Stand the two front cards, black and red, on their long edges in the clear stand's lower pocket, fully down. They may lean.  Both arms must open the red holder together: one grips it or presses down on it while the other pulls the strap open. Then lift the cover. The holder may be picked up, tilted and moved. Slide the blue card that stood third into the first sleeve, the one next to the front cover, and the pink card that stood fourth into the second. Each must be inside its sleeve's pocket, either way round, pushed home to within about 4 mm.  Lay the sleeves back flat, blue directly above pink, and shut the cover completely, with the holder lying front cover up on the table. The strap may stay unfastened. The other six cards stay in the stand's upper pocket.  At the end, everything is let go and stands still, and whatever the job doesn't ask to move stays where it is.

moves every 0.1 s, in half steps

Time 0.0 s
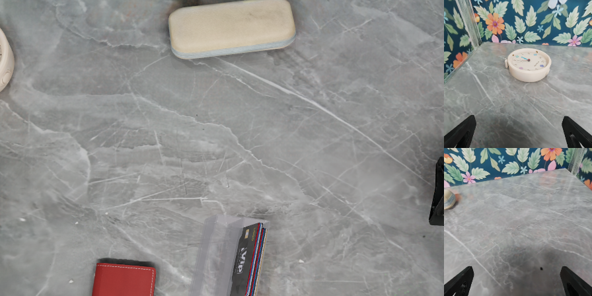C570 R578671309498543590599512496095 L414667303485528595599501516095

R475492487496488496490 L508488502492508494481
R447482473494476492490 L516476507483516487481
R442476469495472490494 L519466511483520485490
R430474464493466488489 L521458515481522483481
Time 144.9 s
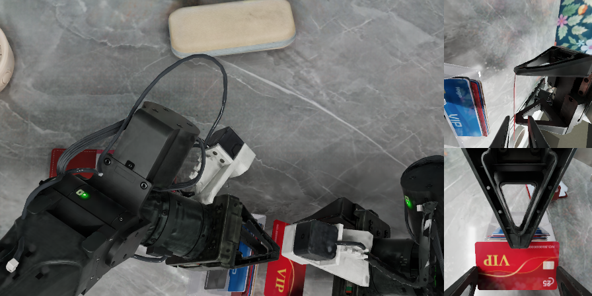C570 R520668278422561513517500599084 L515661280581557487556418492021

L508522496
L506522496
L508522494498498502495
L508522494498498502495
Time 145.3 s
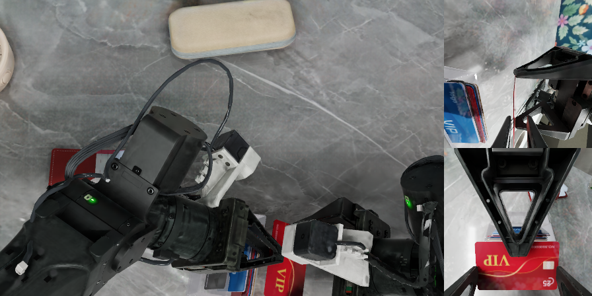C570 R520668278422561513517501599084 L516662279581557487556418492018

L506520496
L504518498
L500516500
L498516500
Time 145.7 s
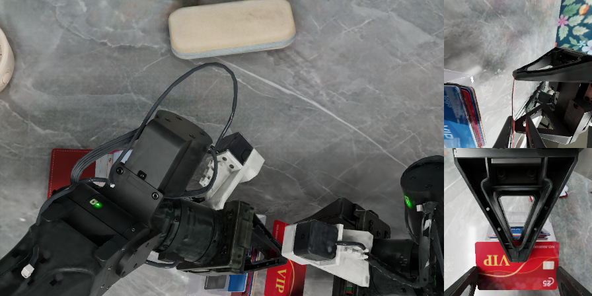C570 R520668278422561513517501599084 L517663279581557487556418492016

L498514498
L496516498
L498514498
L498508500
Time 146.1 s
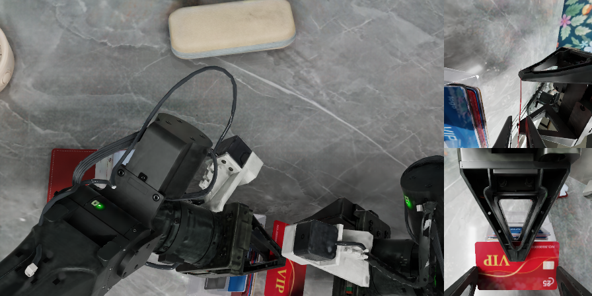C570 R520668278422561513517501599084 L517665279581557487557418493016

hold
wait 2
L502496500
L502492500
L502492500500500500483
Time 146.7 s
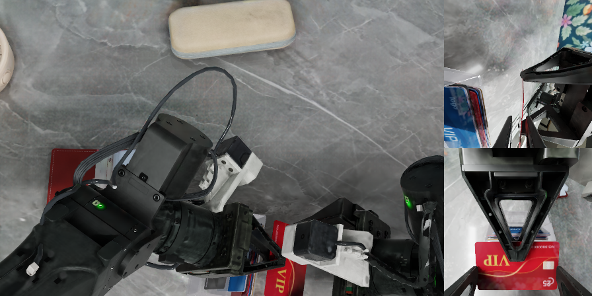C570 R520668278422561513517501599084 L517665279581557487557418494010

L502492500500500500483
L502492500
L500494502
L500494502
L500494502
L500494502
L500494502
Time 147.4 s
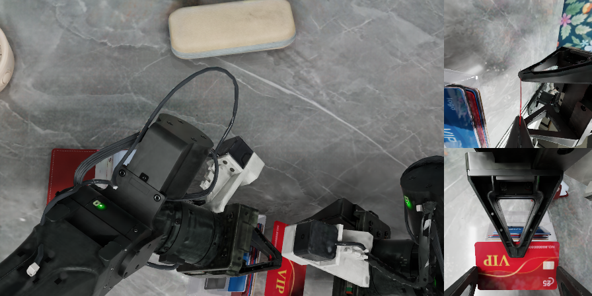C570 R520668277422561513517501599084 L517665279581557487557418493000

L500494502
L502496502
L502496502
L502496502
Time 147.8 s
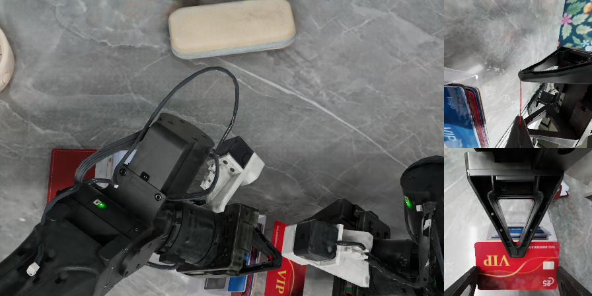C570 R520668277422561513517502599084 L517665279580558486557418493000

L502496502
L502496502
L502496502
L502496502
L500496502
L500496502
L500496502
R500502502502500500514
R500500502502500500512 L500496502
R500502500500500500508 L502496502
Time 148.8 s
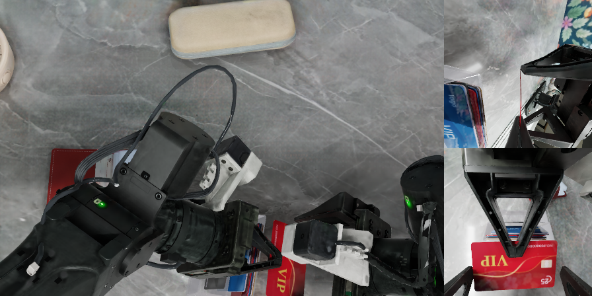C570 R521668278423562514517500598095 L517664279580558487558419497000

L500498500506506496500
L500500498506506496500
L500500498506506498500
R498500496 L500500496506506498500
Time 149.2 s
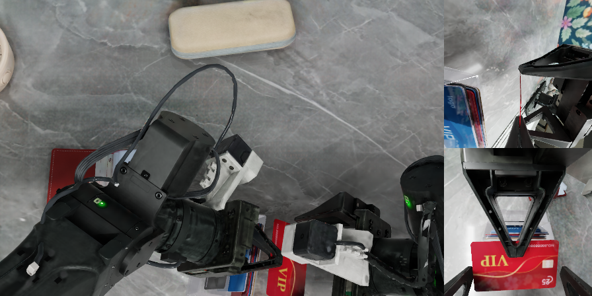C570 R521669278423562514517500598095 L517664279580558487558419496000

L500500496504504498500
R514496495
R529492492
R533488492492506502500 L484490503500504504500
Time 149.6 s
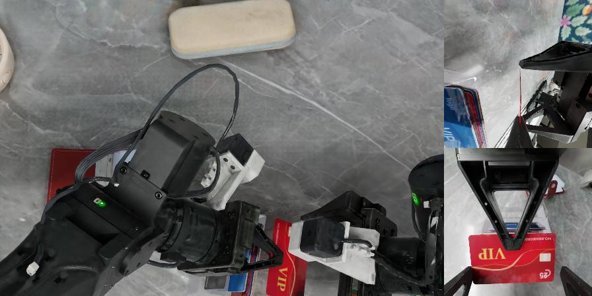C570 R522669279423562514519500598095 L517664279581558487557418493000

R527486487486510501500 L468478506502504508500
R513482487478520501491 L457466510499506512500
R507486488468528502491 L447462511499506516500
R504488492462534500490 L448466505500504528500
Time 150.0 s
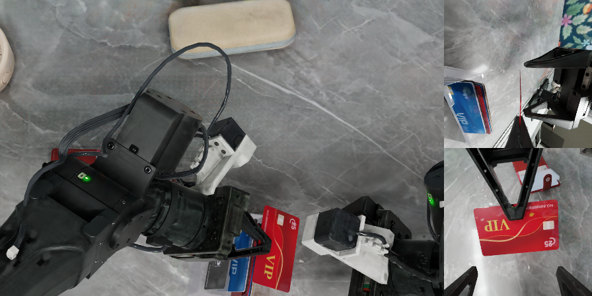C570 R526668278424563515528510596085 L513659282578561486560421489000

R506492496460538498494 L450476495502502540500
R506492498460542498491 L453488489503500552500
R502486502462542498494 L451496489503498558500
R500482504462542498491 L449504489504498564500
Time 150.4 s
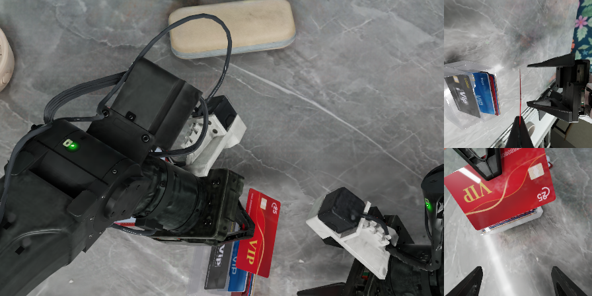C570 R526669277427567516545529585074 L509653285566575490573433484000

R500480506462542498494 L451514485502498568500
R499476510464542498491 L449526485500498570500
R499476510464542498494 L447540487498496572500
R499476510464542496491 L445548487496494568500
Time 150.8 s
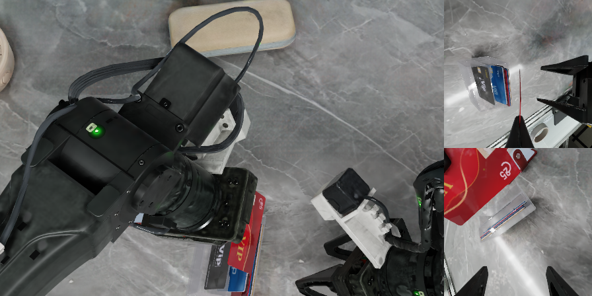C570 R526668277431571516560543567063 L507651285545589495587455480000

R500478508464542496494 L447546489498494564500
R500480508464542496491 L451544489499494560500
R502482506464542496494 L454542491499492556500
R502486506474532497500 L460538492498492544500
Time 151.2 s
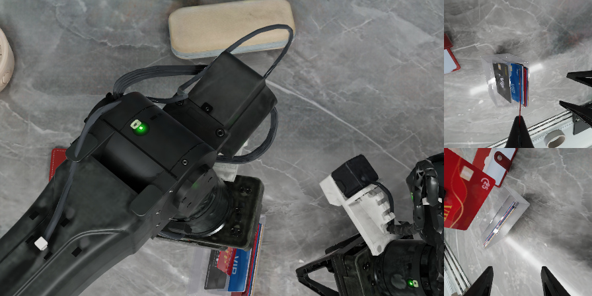C570 R526667277435574515571553546053 L504655285525597497594475479000

R502486506474530497494 L460536492498492544500
R500488506474530497494 L462534494499492544500
R500486508478526497500 L468530494500494540500
R498486508474528497494 L471528490498494532500
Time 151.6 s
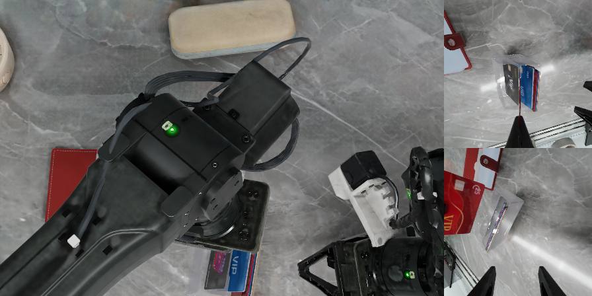C570 R527667277437577514577557529046 L503657285514599500597486479000

R500486506470532496494 L471524490497494526500
R498484506466536496491 L472518492497492520500
R500484504464538496494 L476518493495494518500
R500486504464540496491 L478518491495494518500
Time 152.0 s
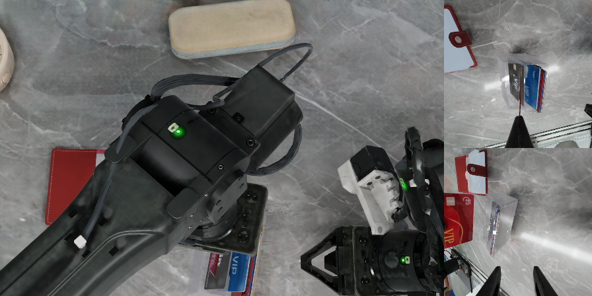C570 R526666278440579511580560506035 L501658285510600500598491480000

R500488504462540494494 L482516491495496516500
R500488502472530494500 L488512493497496510500
R500488502484518495500 L494504496
R502490500494510496500
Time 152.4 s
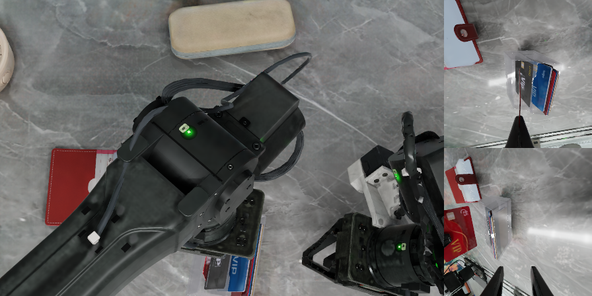C570 R526666278442581508580558487031 L499660284504600499598496482000

R500490502498504496500
R500488504
R500488504
R500488504
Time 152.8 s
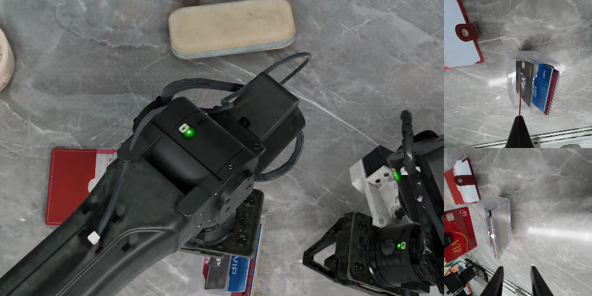C570 R526665278443582508580557485031 L499660284504600499598496482000

R500492504
R500496502
hold
hold
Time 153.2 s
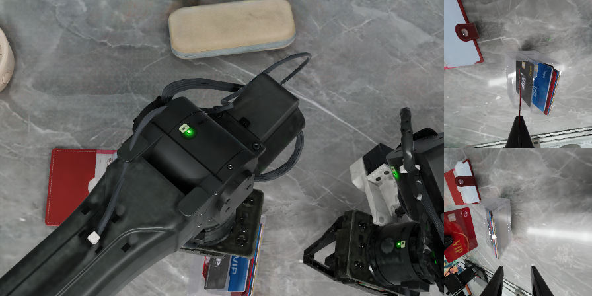C570 R527665278444582508581557485031 L499660284504600498598496482000

hold
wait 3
L502496500
L504502500500500500500
L508506500502500502500
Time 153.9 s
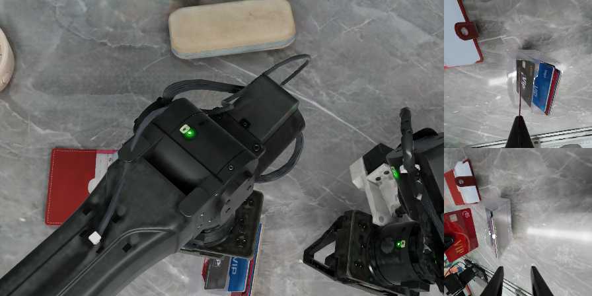C570 R527665278444582508581557485031 L499660284503600498598496482000

L510512499502500504500
L510516501502500506500
L506520504502498508500
L502524508502498508500
